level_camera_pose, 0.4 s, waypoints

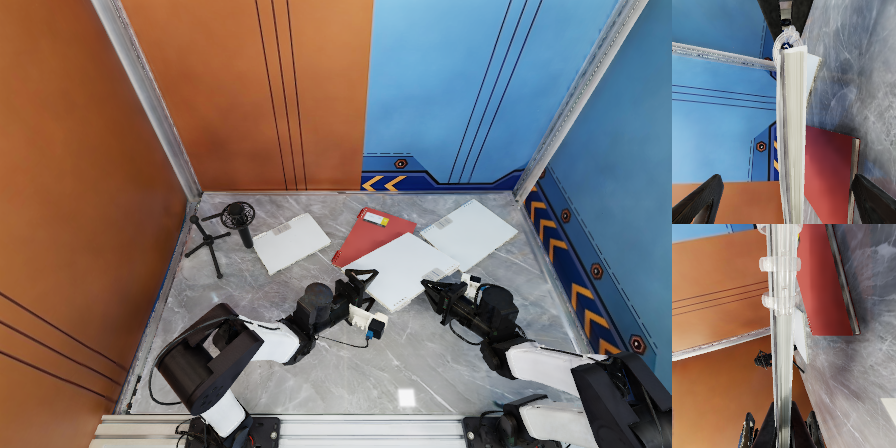R 222 755 418, -63 23 74, -1 95 -30, 9. L 84 746 406, 80 18 58, -3 96 -27, 94. Camera 890, 0 77 63, 100 0 0
R555689354437523574499595470009 L521686351580518558497596473094

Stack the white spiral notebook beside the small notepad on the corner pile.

R555687355436522574499596471004 L520687352578518560500596471094
